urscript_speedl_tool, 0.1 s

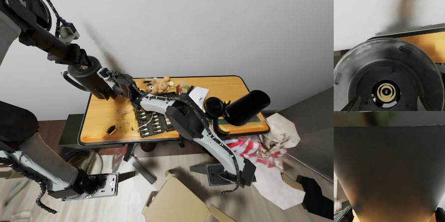R -307 458 376, -91 7 41, 41 0 91, 93. L -353 351 393, 3 92 40, 100 -1 -6, 62. Camera 562, 3 90 44, 100 -4 0

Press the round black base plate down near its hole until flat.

speedl(in_tool([-0.004, 0.000, 0.003, 0.01, -0.03, 0.00]), a=5) # right
rq_move(5) # right
speedl(in_tool([-0.033, -0.001, 0.047, -0.02, -0.06, -0.04]), a=5) # left
rq_move(86) # left
